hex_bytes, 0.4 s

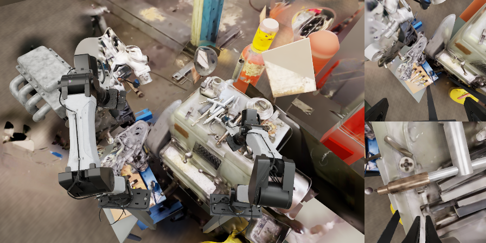R 242 886 433, -11 94 31, 85 -7 53, 9. L -252 639 470, 4 90 44, 100 -1 -8, 95. Camera 952, 1 85 52, 100 -1 0

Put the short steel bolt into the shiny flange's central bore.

8548049009007FD512B9A800800800800800800000
